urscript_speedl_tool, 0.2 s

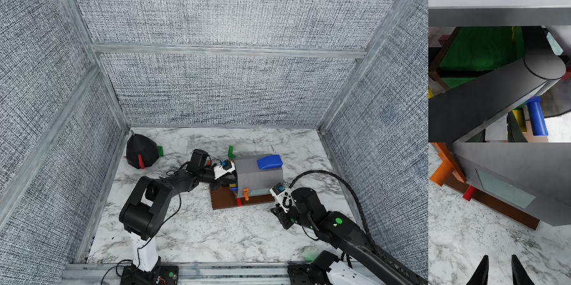R 256 766 299, -37 78 50, 81 1 58, 26. L 93 791 437, 90 42 12, 13 0 -99, 22. Camera 900, 2 78 63, 100 -3 0

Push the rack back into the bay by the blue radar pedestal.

speedl(in_tool([0.000, 0.000, 0.000, 0.00, 0.00, 0.00]), a=5) # right
rq_move(182) # right
speedl(in_tool([0.036, 0.034, 0.060, -0.11, 0.06, 0.10]), a=5) # left
rq_move(206) # left
